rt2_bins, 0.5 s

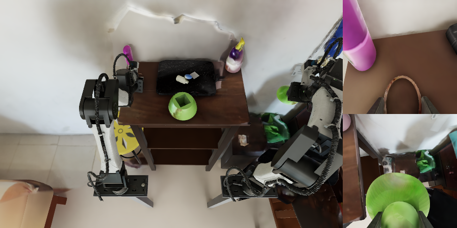R 317 -422 173, 54 -9 -84, -18 -98 0, 39. L 517 225 12, 85 -16 -51, -19 -98 0, 42. Camera -124 32 844, 46 2 -89, 1 -100 -2

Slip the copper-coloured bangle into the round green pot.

0 128 128 128 128 128 128 255 123 123 164 130 137 129 149
